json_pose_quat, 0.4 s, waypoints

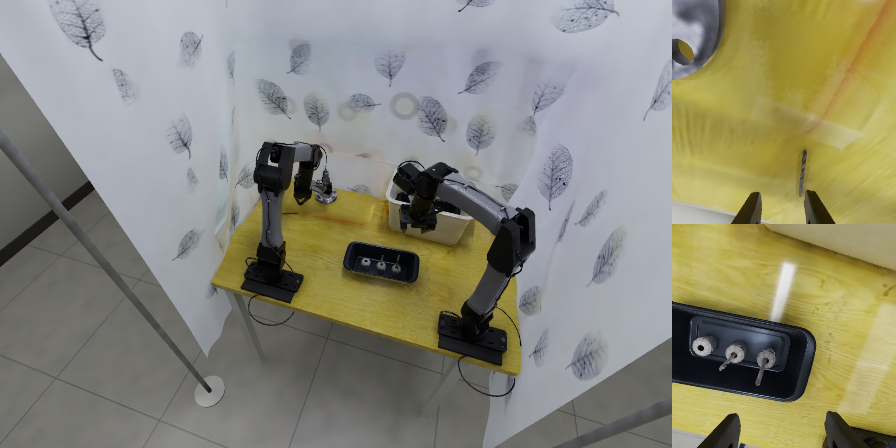R 185 -89 207, 17 5 -98, 26 -97 0, 56. L 344 365 62, 0 20 -98, -93 -35 -7, 30. Camera -570 -74 998, 65 21 -73, 31 -95 0
{"right": {"position": [0.185, -0.089, 0.207], "rotation": [0.014, -0.987, -0.131, -0.088], "gripper": 0.056}, "left": {"position": [0.344, 0.365, 0.062], "rotation": [0.084, -0.820, 0.564, 0.058], "gripper": 0.030}}

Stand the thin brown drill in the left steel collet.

{"right": {"position": [0.184, -0.090, 0.204], "rotation": [0.013, -0.988, -0.128, -0.087], "gripper": 0.057}, "left": {"position": [0.324, 0.374, 0.061], "rotation": [0.070, -0.817, 0.562, 0.106], "gripper": 0.029}}
